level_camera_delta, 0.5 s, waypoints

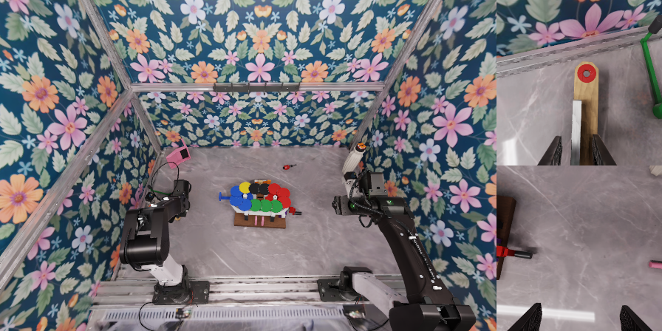R 362 688 377, -4 86 51, 100 1 5, 65. L -382 832 420, -69 69 21, 28 -1 96, 27. Camera 883, 0 77 64, 100 0 0

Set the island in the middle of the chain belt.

R500500500500500500499 L503506498498502499501
